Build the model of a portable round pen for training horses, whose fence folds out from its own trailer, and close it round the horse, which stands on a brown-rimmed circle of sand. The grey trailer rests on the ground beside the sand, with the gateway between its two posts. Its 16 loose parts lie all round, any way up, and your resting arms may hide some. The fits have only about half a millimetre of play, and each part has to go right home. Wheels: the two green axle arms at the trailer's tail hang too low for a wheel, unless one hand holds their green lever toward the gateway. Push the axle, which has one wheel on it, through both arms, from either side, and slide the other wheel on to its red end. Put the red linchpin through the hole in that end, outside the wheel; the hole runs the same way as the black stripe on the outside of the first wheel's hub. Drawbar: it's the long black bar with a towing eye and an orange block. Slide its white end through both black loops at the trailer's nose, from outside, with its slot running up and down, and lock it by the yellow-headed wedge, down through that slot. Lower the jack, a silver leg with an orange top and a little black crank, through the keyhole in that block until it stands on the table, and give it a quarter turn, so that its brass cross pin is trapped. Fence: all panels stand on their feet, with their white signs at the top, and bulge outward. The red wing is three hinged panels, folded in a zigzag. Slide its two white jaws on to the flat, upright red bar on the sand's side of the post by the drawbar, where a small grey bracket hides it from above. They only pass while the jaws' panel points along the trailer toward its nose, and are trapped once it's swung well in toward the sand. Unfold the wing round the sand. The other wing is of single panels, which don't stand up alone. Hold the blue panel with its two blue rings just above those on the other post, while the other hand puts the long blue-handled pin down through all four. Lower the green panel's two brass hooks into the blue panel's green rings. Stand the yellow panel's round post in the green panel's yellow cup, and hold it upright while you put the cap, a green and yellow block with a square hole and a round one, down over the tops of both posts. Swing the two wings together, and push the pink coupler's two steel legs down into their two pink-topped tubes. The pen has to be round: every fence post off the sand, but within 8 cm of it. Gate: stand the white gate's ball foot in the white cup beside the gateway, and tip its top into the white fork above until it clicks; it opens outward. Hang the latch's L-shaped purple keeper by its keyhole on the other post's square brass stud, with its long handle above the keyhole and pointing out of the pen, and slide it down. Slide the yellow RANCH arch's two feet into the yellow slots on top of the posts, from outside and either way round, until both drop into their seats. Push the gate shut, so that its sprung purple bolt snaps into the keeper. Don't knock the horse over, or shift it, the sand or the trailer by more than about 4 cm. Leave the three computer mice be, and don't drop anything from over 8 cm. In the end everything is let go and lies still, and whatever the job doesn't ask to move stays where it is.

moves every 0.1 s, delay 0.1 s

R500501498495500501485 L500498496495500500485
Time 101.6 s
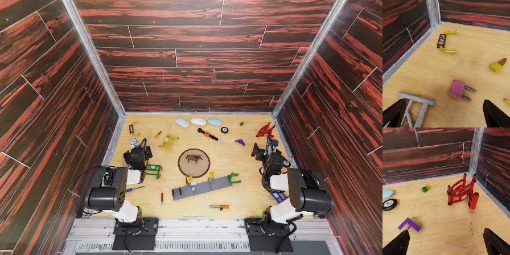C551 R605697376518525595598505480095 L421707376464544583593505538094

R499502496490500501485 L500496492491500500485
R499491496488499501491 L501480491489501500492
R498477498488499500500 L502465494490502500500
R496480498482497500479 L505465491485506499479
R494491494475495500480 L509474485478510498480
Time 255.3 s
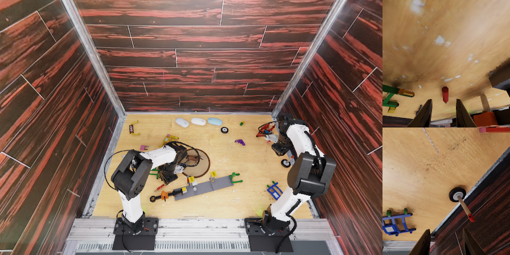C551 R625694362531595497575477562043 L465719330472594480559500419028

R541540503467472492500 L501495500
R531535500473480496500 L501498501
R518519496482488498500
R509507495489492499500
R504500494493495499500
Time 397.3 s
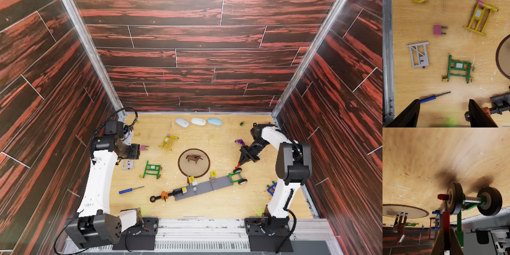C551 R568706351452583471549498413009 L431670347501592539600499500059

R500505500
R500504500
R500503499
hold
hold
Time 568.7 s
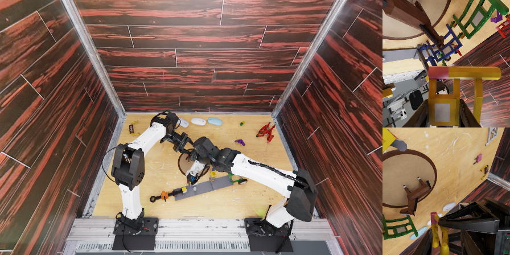C551 R503678349455574550423440519037 L505683359578559479554452569034

R500501500500500500471
R500501500500500500471
R501501500500500500476
R499500500501500501492
R499500500501500501494
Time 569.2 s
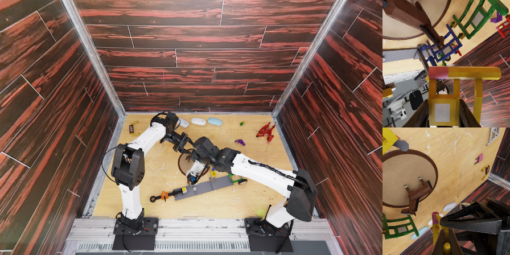C551 R503678349456574550422440520007 L505683359578559479554452569034

R499499500501500501494
R500499500501500500494
hold
hold
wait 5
L501499500500500500514
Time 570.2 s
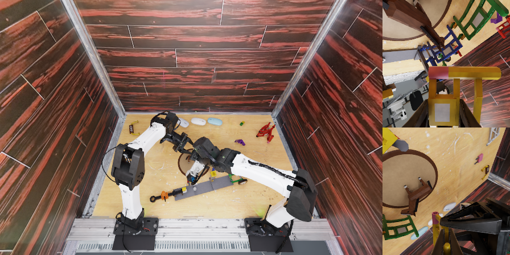C551 R503679349455574550422440520007 L505683359578559480554452569034

L501499500500500500509
L501499500500500500506
hold
hold
hold
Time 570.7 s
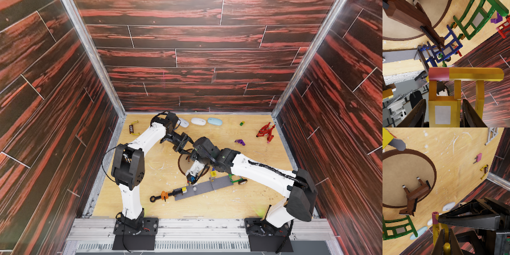C551 R503678350455573551423439519007 L505683359578559479555452569043

hold
L495497502
L490494504
L485489506
L481485508
L480484508
L481486505
L487490501
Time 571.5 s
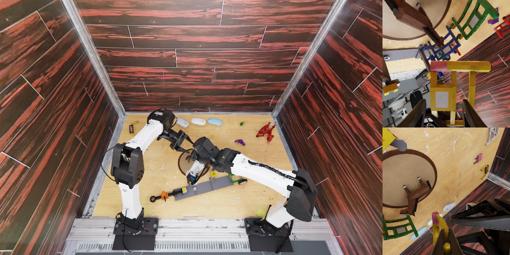C551 R503679349455574550423440520007 L501679361578559480555452568043

L492494500
L495496500
L497496502
L497496503
L497496503
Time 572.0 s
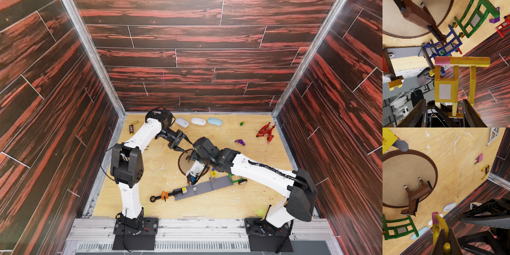C551 R503679349455574550422440520007 L499678360577560478555453568043

L497496503
L498498502
L499498501
hold
hold
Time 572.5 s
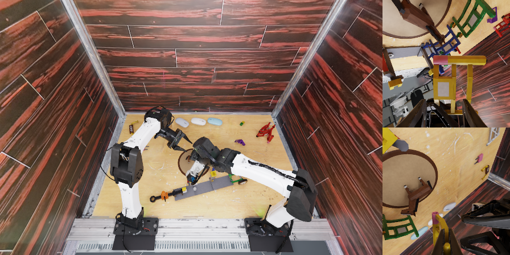C551 R503679349455574550422440520007 L498677361578559479555452568043

hold
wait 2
R508490496495507512494
R518481491491514523494
R535475482485521536494
R544471477481526545494
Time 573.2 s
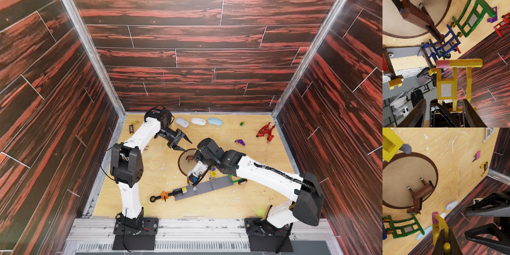C551 R508676347452571551430434527007 L498677361578559479555452568043

R537477481474528550494
R524481487468527551494
R501485508459525550494
R487487523452523548494
R479484538448522547494
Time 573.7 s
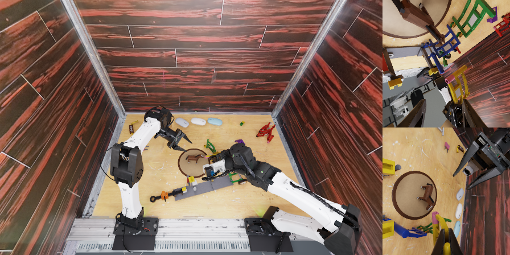C551 R524669343436556553490426567007 L498677361578559479555452568043

R477478545447521547494
R481471550448520547494
R486471552448519547494
R494476554449517544494
R500482555449515542494
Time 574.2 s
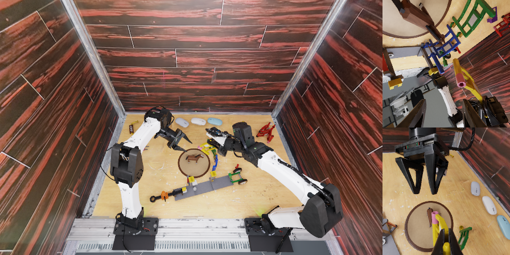C551 R523665363424549544544487589007 L498677361578559479555452568043

R505488549461511533494
R509493544471509525494
R503494525483504516494
R497493513491500511494
R493494505497498507494
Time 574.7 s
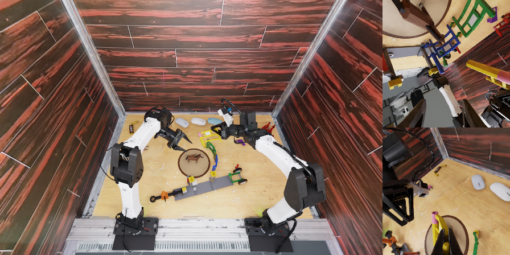C551 R528663380418541541556538574007 L498677361578559479555452568043

R494495505499498505494
R494496505500498504494
R495497505500498503494
R495498505500498502494
R497499503
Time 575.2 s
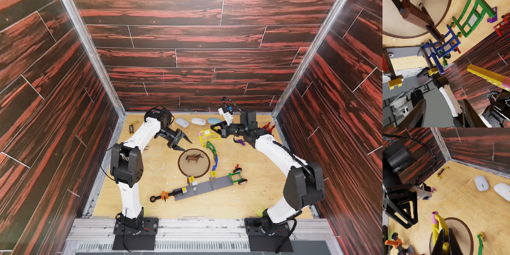C551 R527662381416538540554542573007 L498677361578559479555452568043

R498500502
R500500500
hold
hold
L505501511518506496500
L510501521536512491500
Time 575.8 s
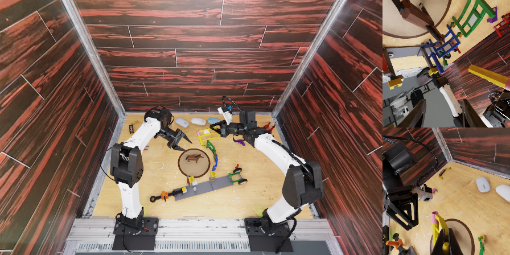C551 R526661382415537539552542574007 L498677361578559479555451568043

L514499527554518488500
L516496528566522487500
L516484526574524488500
L517474525579524488500
L517469520577523490500
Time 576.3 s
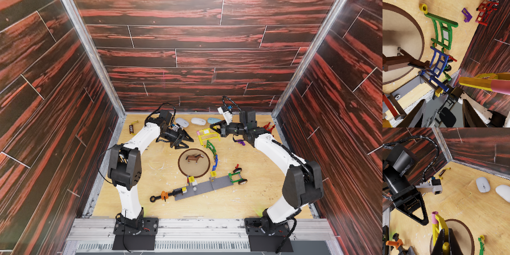C551 R526661382415537539552542574007 L501681369583556496555419519043

L516470516575521492500
L512476509559516495500
L509481501545512497500
L507483500530508498500
L505484500521505499500
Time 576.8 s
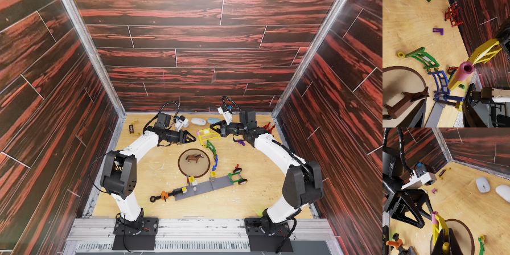C551 R526661382415537539552542574007 L504678372588546511546423457043

L504485501516503499500
L504486499513502499500
L504487499511501499500
L503488498510501499500
L503489498508501499500
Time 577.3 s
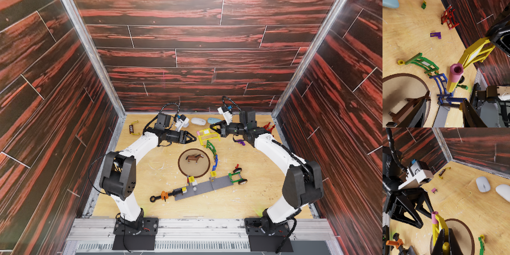C551 R526661381416537539552542574007 L505676373589544513544427448043

L502493500506500500500
hold
L500503501
L499503500
L499502500
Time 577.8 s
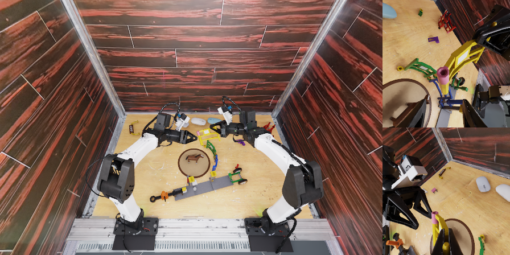C551 R526661381416537538552542574007 L506674372589542516543431442043

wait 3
L503502501
L507503503498499500500
L510505503
L512506504
L512508506
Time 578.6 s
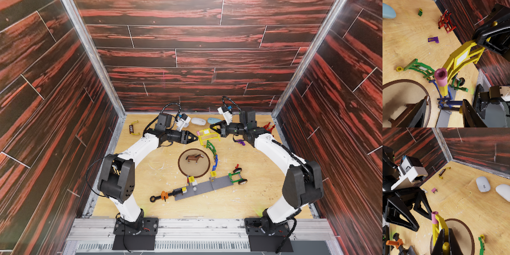C551 R526661381416537538552542574007 L507673372589543516543431442043

L512510507
L509511507497499500500
L508511507497499500500
L508510507497499500500
L509510506497499500500
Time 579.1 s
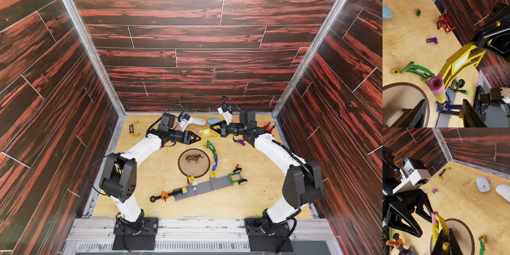C551 R526661381416537538552542574007 L510674373589542516543431442043

L510511506497499501500
L510510505
L508509506
L505507506
L503507507
